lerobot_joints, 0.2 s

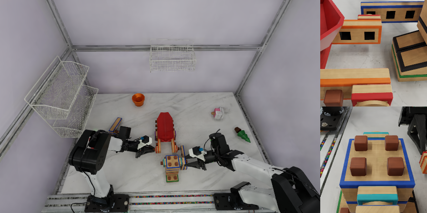R joints 22 69 21 0 -61 -45, 161 -75 112, -5 93 -37, 100 5 0, 31. L joints -11 102 35 6 64 59, 256 95 49, 0 -92 -38, -100 -1 1, 12. Camera -127 62 878, 65 -1 -76, -2 -100 0
{"right_j1.pos": 22.3, "right_j2.pos": 69.1, "right_j3.pos": 21.1, "right_j4.pos": -0.5, "right_j5.pos": -61.1, "right_j6.pos": -45.3, "right_grip.pos": 33, "left_j1.pos": -11.0, "left_j2.pos": 102.4, "left_j3.pos": 34.7, "left_j4.pos": 5.5, "left_j5.pos": 64.3, "left_j6.pos": 58.8, "left_grip.pos": 13}

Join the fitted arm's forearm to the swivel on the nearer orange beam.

{"right_j1.pos": 22.5, "right_j2.pos": 68.8, "right_j3.pos": 20.6, "right_j4.pos": 1.2, "right_j5.pos": -60.2, "right_j6.pos": -46.6, "right_grip.pos": 0, "left_j1.pos": -12.1, "left_j2.pos": 100.2, "left_j3.pos": 32.8, "left_j4.pos": 9.5, "left_j5.pos": 63.1, "left_j6.pos": 54.4, "left_grip.pos": 0}
